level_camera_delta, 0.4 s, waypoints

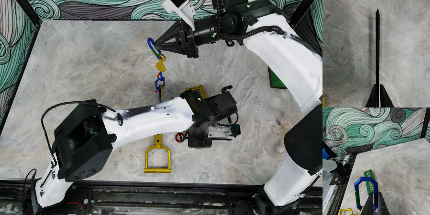R -10 404 365, -94 32 -6, 2 26 97, 6. L 118 660 198, 21 98 1, -3 2 -100, 5. Camera 698, -2 91 42, 100 2 0

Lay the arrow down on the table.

R500500500500500500494 L510508491498502496495
